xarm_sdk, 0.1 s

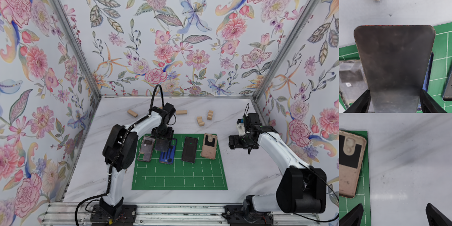R 299 -304 108, 30 -1 -95, 1 -100 1, 86. L 360 91 68, 9 -6 -99, -20 -98 4, 71. Camera -140 57 897, 64 0 -77, 0 -100 0
right.set_servo_cartesian([299.0, -304.3, 108.5, 179.5, -17.6, 0.7])
right.set_gripper_position(777)
left.set_servo_cartesian([359.7, 90.5, 68.2, 177.8, -5.6, -11.5])
left.set_gripper_position(641)

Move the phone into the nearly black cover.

right.set_servo_cartesian([298.8, -304.3, 108.3, 179.5, -17.6, 0.6])
right.set_gripper_position(775)
left.set_servo_cartesian([352.6, 13.0, 83.6, 176.3, -5.0, -10.9])
left.set_gripper_position(610)
